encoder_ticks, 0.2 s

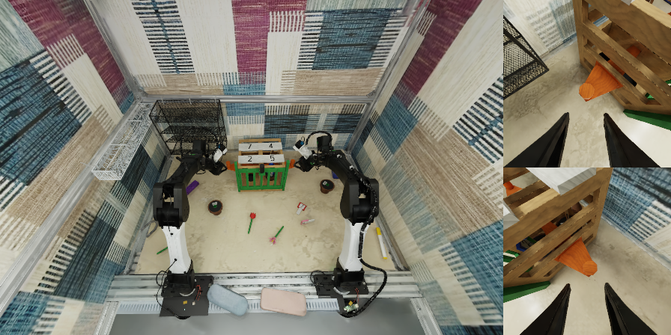R joints 2 121 101 -34 -29 -34, 536 -204 128, 49 50 -71, 72 -70 0, 47. L joints -3 120 100 -34 27 31, 528 202 120, 48 -47 -74, -68 -73 3, 47. Camera -124 30 897, 64 1 -77, -1 -100 -2
2071,3427,3201,1664,1716,1659,47,2010,3418,3180,1657,2355,2401,47

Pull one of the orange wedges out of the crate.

2071,3427,3201,1664,1716,1659,46,2006,3417,3185,1679,2371,2406,46
